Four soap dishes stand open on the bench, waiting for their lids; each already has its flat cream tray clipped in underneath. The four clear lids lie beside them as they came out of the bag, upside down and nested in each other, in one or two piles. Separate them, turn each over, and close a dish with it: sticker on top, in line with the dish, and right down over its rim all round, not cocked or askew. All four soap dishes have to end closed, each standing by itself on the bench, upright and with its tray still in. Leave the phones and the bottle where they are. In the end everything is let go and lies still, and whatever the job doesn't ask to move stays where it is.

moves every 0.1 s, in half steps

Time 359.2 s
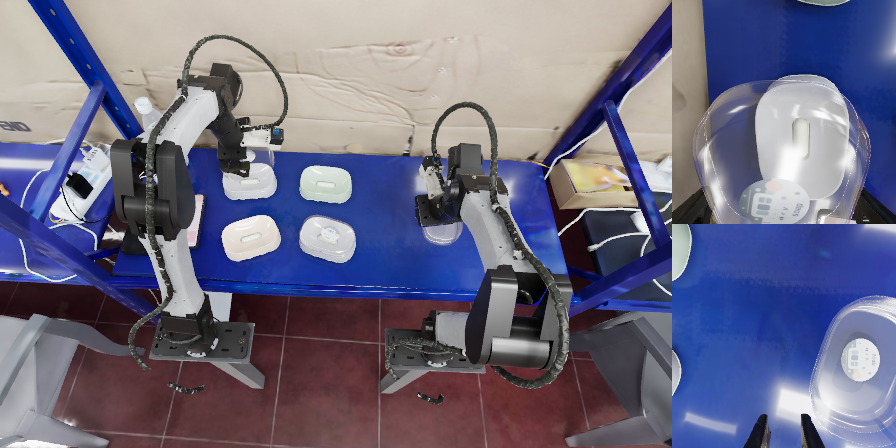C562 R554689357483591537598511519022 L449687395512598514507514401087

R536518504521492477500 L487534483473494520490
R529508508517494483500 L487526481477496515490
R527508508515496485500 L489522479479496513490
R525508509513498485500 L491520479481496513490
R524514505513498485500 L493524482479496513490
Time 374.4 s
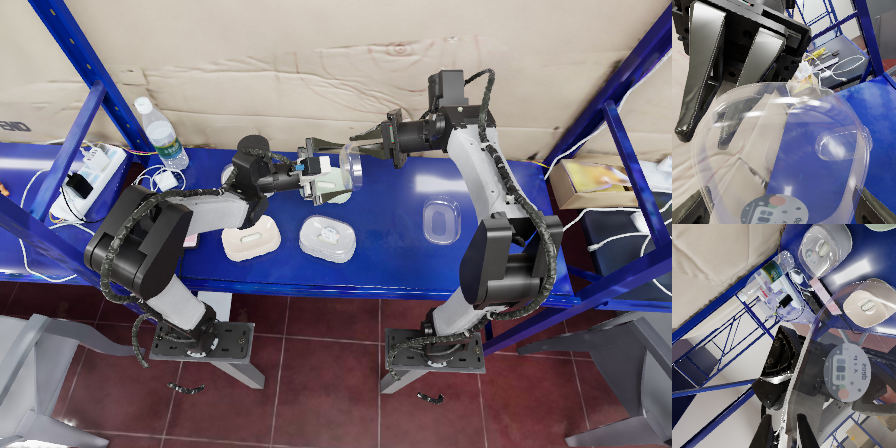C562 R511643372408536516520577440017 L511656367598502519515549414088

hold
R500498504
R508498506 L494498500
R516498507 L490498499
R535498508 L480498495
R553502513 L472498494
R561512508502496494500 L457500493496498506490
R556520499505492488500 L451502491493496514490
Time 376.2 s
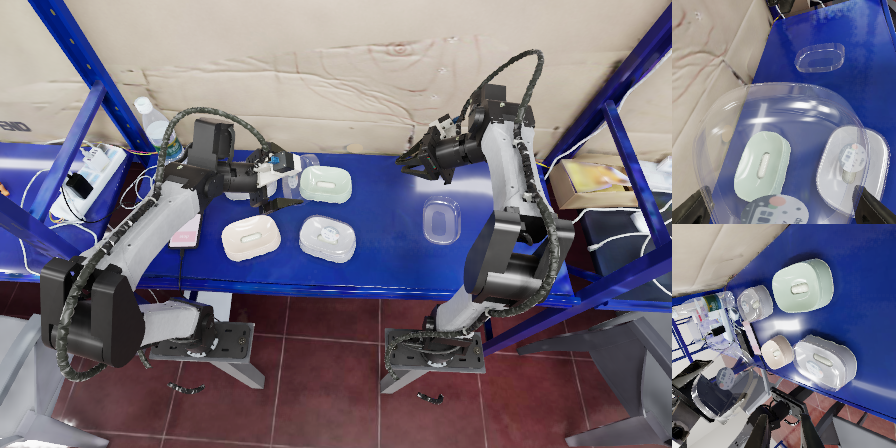C562 R537658369430567524561574473021 L484662362581550529514532406088

R551560481535486454500 L432550474471488546490
R551560485535488454500 L432548476473486546490
R551560487535488454500 L435548478473486546490
R551560489535488454500 L435548480473486546490
R552560493535488454500 L435550480471486546490
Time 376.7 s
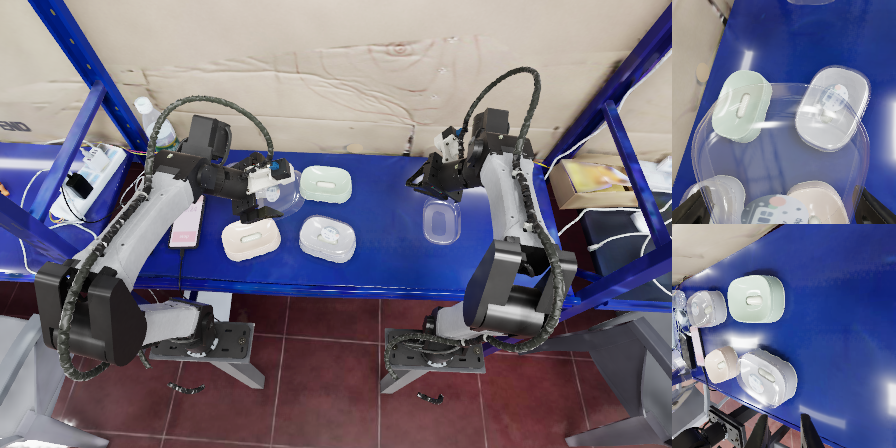C562 R545669364446577534580559492021 L473670358562574527516522404088

R550560495537488454500 L435552482471486546490
R548560495537488454500 L437554482471486546490
R548560497537488454500 L439554482471486546490
R546558499537488454500 L443554483471486546490
R546556503539488454500 L447554483471486544490
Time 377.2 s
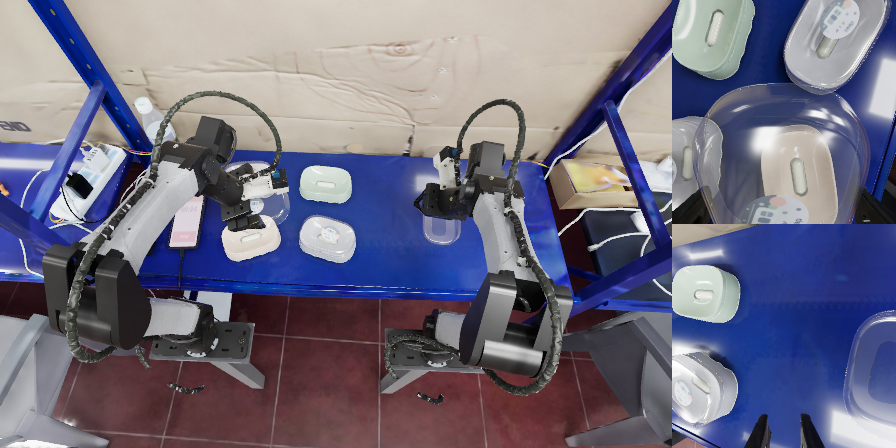C562 R551682360463581546593537509021 L462679355537591518520511403088

R542558503539490454500 L451556485471484544490
R541552508537490456500 L457554485472484542490
R533534512530494464500 L467538488480488531490
R527524516528494468500 L473532492482488527490
R521520515526494472500 L479528491483490525490
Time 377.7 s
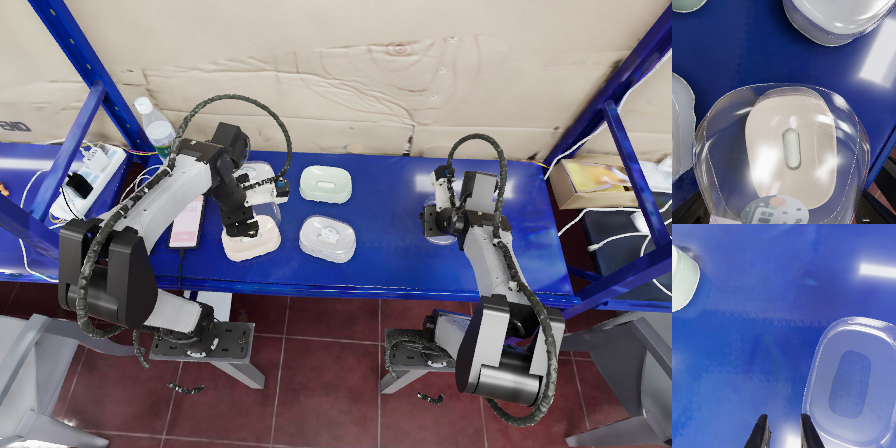C562 R557692359478578558597514518021 L456688354515598510526505404088

R517524509523494475500 L483532491481490523490
R514524507519496479500 L485526491483492519490
R509514510515496483500 L488516493487494513490
R506510508513496485500 L492512494489494513490
R504510508513496487500 L496514492489496513490
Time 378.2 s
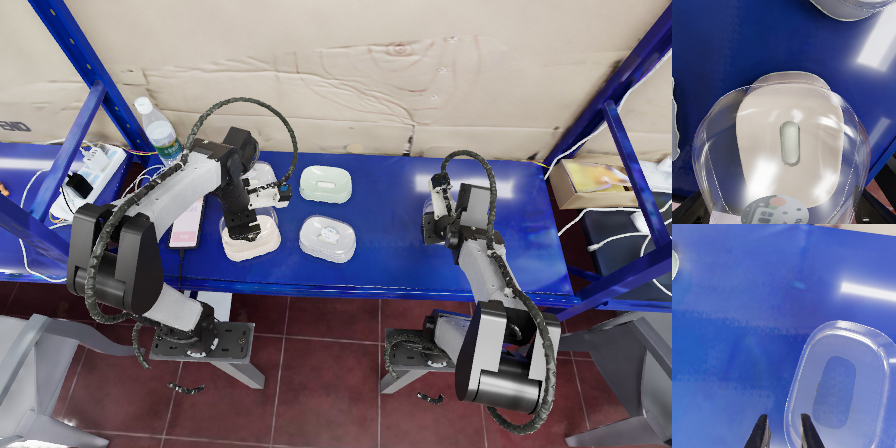C562 R559695359484575564598503521021 L454692354506600505529503404088

R502516504513496485500 L496518492487496513490
R502522500513496485500 L494520492485494513490
R502516502511496487500 L494516494487496511490
R504506504510498491500 L496508494488496509490
R502500506508498494500 L498502494492498506490
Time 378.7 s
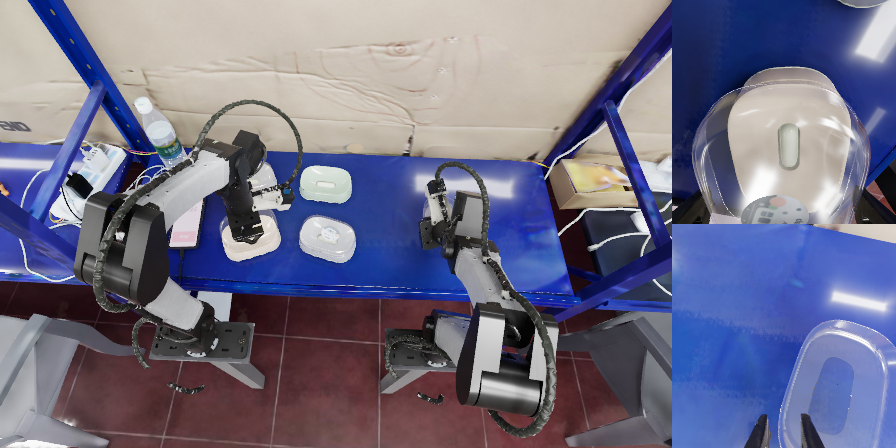C562 R559698359487573567597496523021 L454695353500600502532501405088

R500500504506500496500 L498500494492500504490
R500504500 L498500492492500504490
R498506498 L498500492492500502490
R500506498 L498502492492500502490
L498502492494500502490
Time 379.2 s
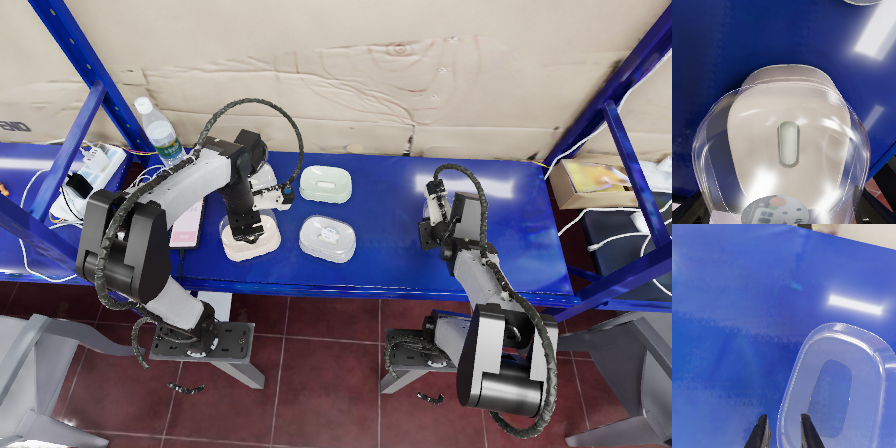C562 R559698360488572569597494523021 L454695353499600500532501405088

L500502494
hold
hold
hold
hold
R500516500 L498504500498498498490
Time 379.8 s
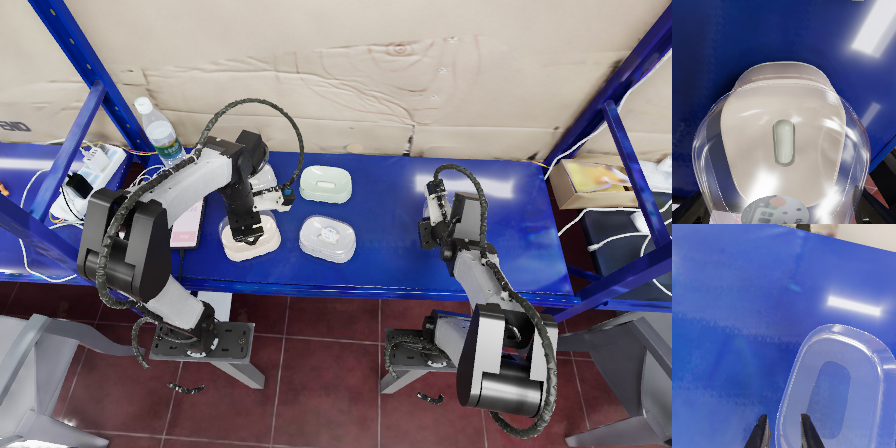C562 R559698360489571569597493522021 L454695352498600498532499405088

R500530500 L494508498
R500542500 L496510498
R500540502 L498512498
R502522508 L498512498
R503512510 L498516498
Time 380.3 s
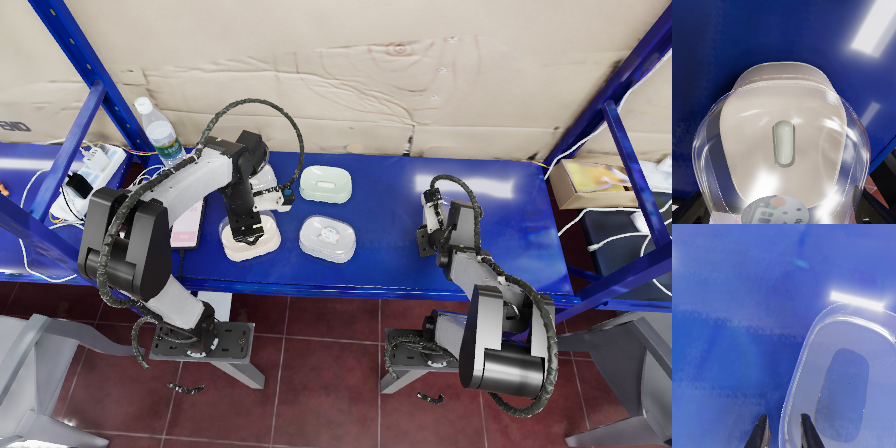C562 R559706359489573568597494523021 L454695353498600498532499405088

R503510510 L498518496
R500510506 L498518496
R500508504 L496520494
R500504504 L498518494
R500504504 L496518494
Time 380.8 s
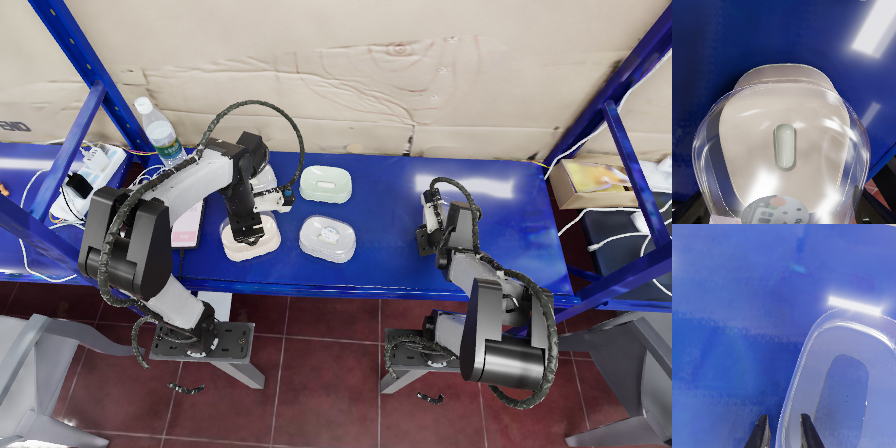C562 R559706360489571570597493522021 L454696353498600498532499405088

R500506500 L496518494
R500506498 L498518496
R500504498 L498518494
L496518496
L496520494
